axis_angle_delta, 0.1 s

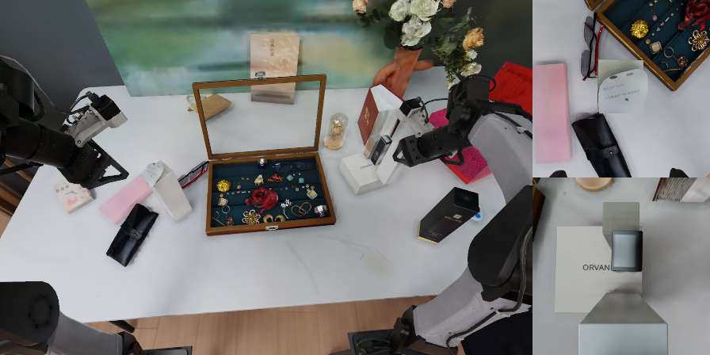R 406 -369 165, 46 15 -88, 27 -96 -2, 32. L 335 287 284, 33 -36 -87, -71 -70 1, 63. Camera -13 0 696, 58 -3 -82, -7 -100 -2

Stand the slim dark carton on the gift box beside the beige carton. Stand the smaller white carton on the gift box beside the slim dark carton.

right position: 1.7 0.0 -0.2; rotation: -0.27 -0.84 -0.46 1.3; gripper: 1.3
left position: 0.0 0.0 0.0; rotation: -0.80 -0.50 -0.34 0.1; gripper: 6.4
